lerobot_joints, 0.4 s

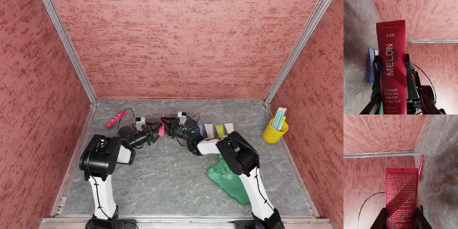R joints 35 134 78 54 -20 91, 468 107 132, 56 83 -5, -4 -3 -100, 35. L joints -7 115 41 73 50 -90, 419 117 145, 54 -84 -1, 2 -1 100, 51. Camera -113 64 898, 64 0 -77, 0 -100 1
{"right_j1.pos": 35.2, "right_j2.pos": 134.3, "right_j3.pos": 77.9, "right_j4.pos": 54.1, "right_j5.pos": -19.6, "right_j6.pos": 91.3, "right_grip.pos": 37, "left_j1.pos": -7.1, "left_j2.pos": 115.1, "left_j3.pos": 41.1, "left_j4.pos": 73.4, "left_j5.pos": 49.8, "left_j6.pos": -90.4, "left_grip.pos": 53}

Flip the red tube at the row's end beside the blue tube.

{"right_j1.pos": 34.1, "right_j2.pos": 128.3, "right_j3.pos": 74.2, "right_j4.pos": 45.9, "right_j5.pos": -20.7, "right_j6.pos": 84.2, "right_grip.pos": 0, "left_j1.pos": -0.5, "left_j2.pos": 109.2, "left_j3.pos": 42.3, "left_j4.pos": 54.5, "left_j5.pos": 58.0, "left_j6.pos": -74.6, "left_grip.pos": 54}
